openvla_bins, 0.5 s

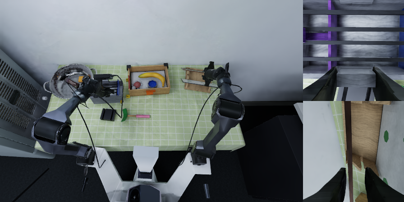R 331 -168 989, -6 -19 98, -15 97 18, 21. L -275 -40 921, -4 14 99, 100 -6 5, 40. Camera 938, 2 -46 -89

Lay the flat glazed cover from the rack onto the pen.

129 125 134 128 128 128 52 128 134 139 128 128 128 50
